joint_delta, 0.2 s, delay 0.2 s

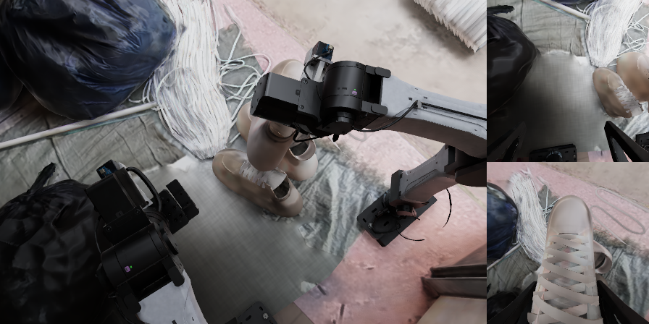R joints 41 89 99 -85 28 93, 283 -111 282, 48 -20 -86, -76 -58 -29, 71. L joints -7 76 89 -79 5 -6, 278 204 273, 40 -13 -91, -6 -99 12, 95. Camera 88 157 933, 24 -19 -95, -62 -78 0

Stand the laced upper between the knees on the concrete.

R413414418498496445495 L380548500532462347500
